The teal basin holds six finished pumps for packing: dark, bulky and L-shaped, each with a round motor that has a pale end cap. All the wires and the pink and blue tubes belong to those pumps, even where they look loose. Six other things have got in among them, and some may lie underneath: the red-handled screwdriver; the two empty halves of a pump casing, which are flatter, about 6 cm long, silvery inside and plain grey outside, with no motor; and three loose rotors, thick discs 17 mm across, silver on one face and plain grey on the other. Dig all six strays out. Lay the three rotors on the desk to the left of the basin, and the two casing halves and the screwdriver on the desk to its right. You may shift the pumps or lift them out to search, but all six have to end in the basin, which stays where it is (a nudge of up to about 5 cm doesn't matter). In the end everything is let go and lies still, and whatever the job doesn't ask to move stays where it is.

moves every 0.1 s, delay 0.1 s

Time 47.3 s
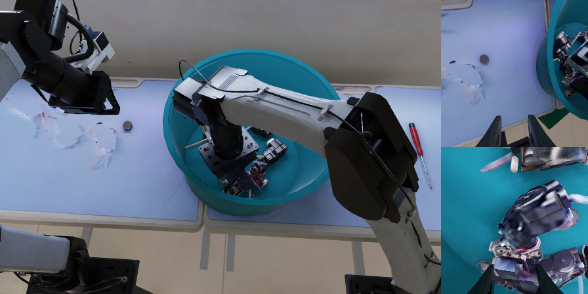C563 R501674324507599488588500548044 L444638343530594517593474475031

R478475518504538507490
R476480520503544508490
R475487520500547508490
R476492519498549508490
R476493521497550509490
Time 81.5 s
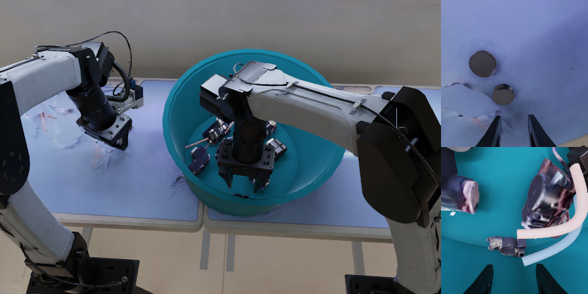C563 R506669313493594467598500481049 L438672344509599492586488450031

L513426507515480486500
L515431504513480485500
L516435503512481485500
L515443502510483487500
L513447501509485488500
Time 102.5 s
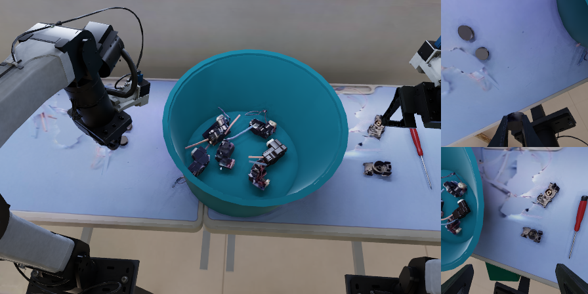C563 R580639332472594521596527510091 L441654332498600493579497438016

L488552497496494506490
L489550496495493506490
L489543496495495505490
L490536497496497504490
L491529497497499504490
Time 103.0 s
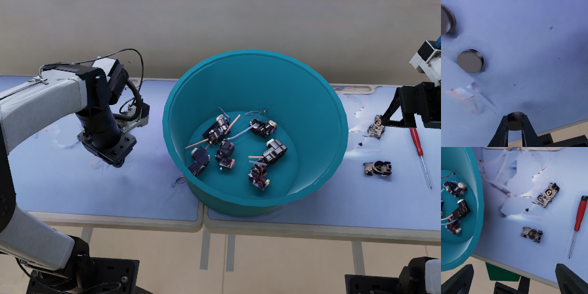C563 R580639332472594521596527510091 L439673332496600492583499444016

L492524497497499504490
L492517497496499504490
L493511498497499504490
L493509499497500504490
L493508499498500504490
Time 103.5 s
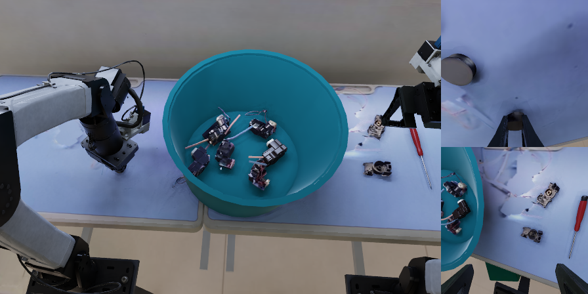C563 R580639332472594521596527510091 L438678331496599491583499445016

L494508499498500503516
L494508499497500503516
L495506499498500503512
L496504500
L498501501
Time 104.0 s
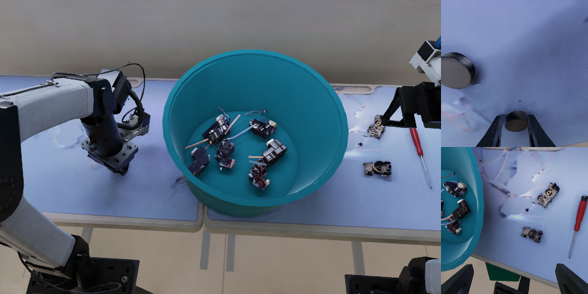C563 R580639332472594521596527510091 L437680331494599489583499445030

L498501501
L498493501
L498484501
L499471503501499500500
L502459511505498497500
L507445522514492491540
L511437525518487486540
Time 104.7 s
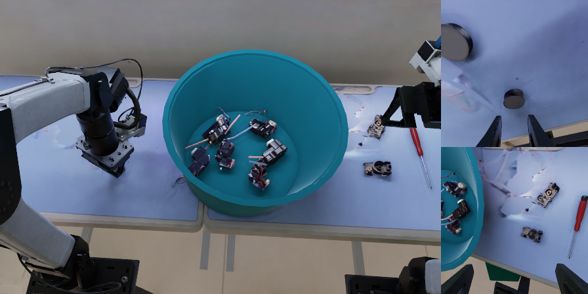C563 R580639332472594521596527510091 L436674328492598484584498446041

L516434526519483480540
L521434527519481476522
L524438527516482475510
L526440526514483475500
L525446523512486478500
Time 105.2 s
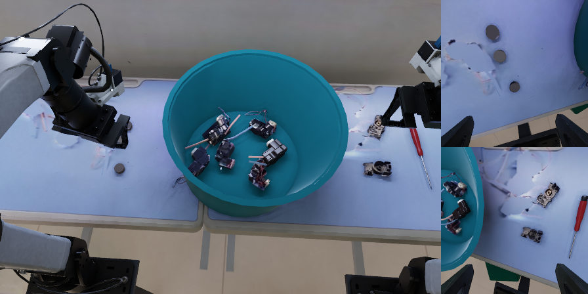C563 R580639332472594521596527510091 L438652337513599505593490465091

L523449519510489480500
L517461512508493485500
L513472508507496489500
L510480504505499493500
L508481504505500494500
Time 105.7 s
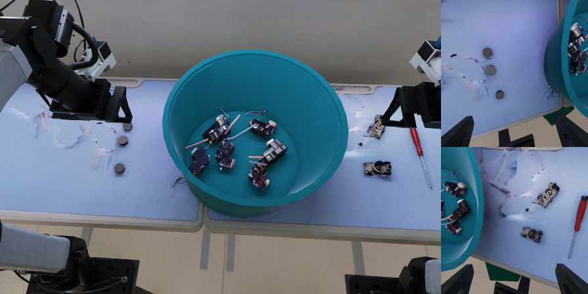C563 R580639332472594521596527510091 L443643342526596512594477476091

L507481504505500495500
L507481504506500495500
L505485503505500496500
L503490501503501498500
L502495501
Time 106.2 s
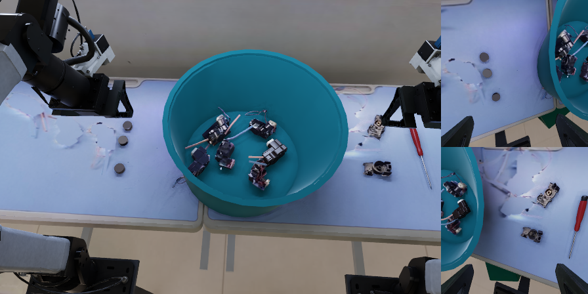C563 R580639332472594521596527510091 L444639342530594516593474475091

hold
hold
hold
hold
hold
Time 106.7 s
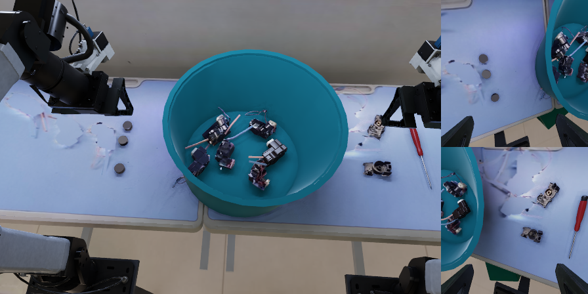C563 R580639332472594521596527510091 L445638342531594517593474475091

hold
hold
hold
hold
hold
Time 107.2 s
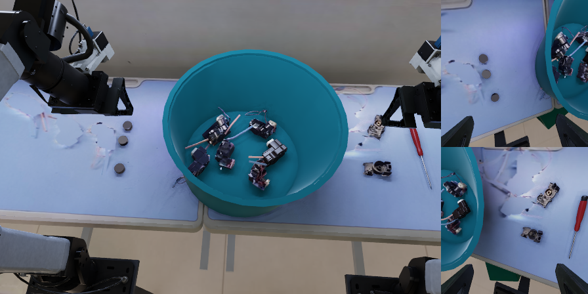C563 R580639332472594521596527510091 L445638342531594517593474475091

hold
hold
hold
hold
hold
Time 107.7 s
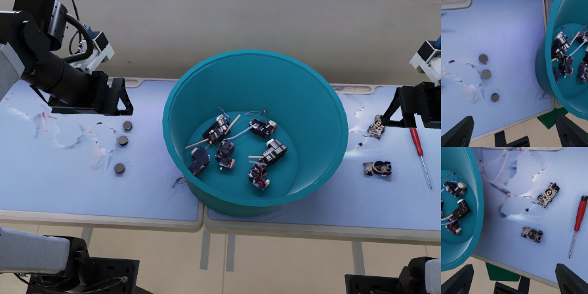C563 R580639332472594521596527510091 L445638342531594517593474475091

done
